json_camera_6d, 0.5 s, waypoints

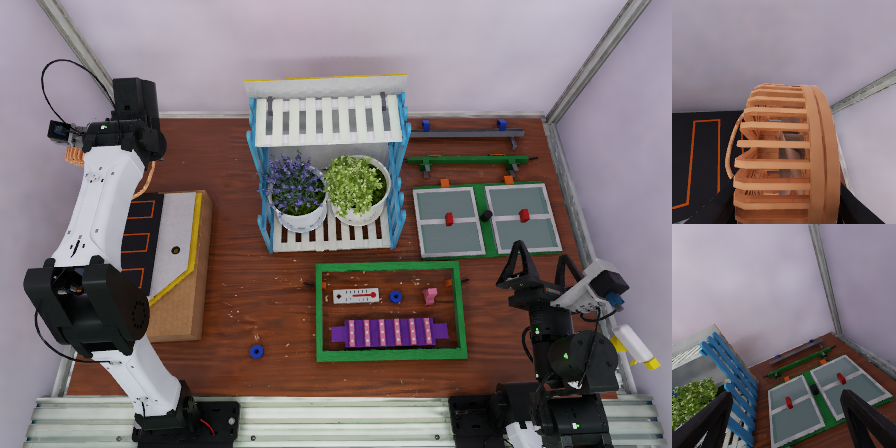R 335 50 651, 11 -90 43, 91 26 31, 93. L -437 -136 777, -72 -4 70, 14 -99 9, 56. Camera 875, -1 -42 -91
{"right": {"position": [0.335, 0.050, 0.651], "rotation": [0.390, -0.361, -0.847, 0.914, 0.262, 0.309], "gripper": 0.093}, "left": {"position": [-0.437, -0.136, 0.777], "rotation": [-0.684, -0.159, -0.712, 0.137, -0.987, 0.089], "gripper": 0.056}}

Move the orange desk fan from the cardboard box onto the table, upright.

{"right": {"position": [0.335, 0.050, 0.651], "rotation": [0.390, -0.361, -0.847, 0.914, 0.261, 0.309], "gripper": 0.093}, "left": {"position": [-0.428, -0.196, 0.847], "rotation": [-0.733, -0.192, -0.652, 0.227, -0.973, 0.032], "gripper": 0.015}}
